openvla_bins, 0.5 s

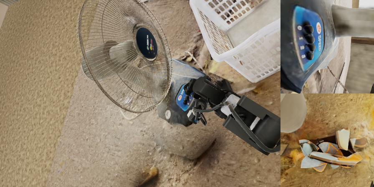R 669 -27 450, 82 -17 55, 57 33 -75, 92. L 217 -5 1208, -33 -11 94, -85 -41 -34, 91. Camera 1067, -69 -31 -66

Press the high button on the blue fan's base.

128 128 128 128 128 128 255 128 129 128 127 128 127 255
